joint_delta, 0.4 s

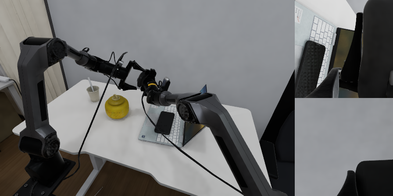R joints 46 147 -112 30 -33 81, 529 151 218, 86 50 -5, -19 22 -96, 64. L joints 4 112 -71 -81 50 28, 468 171 233, 48 -74 -47, 25 -40 89, 99. Camera -189 -102 620, 77 27 -58, 33 -95 0

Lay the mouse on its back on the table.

R501499501496496504489 L530466521528525488501
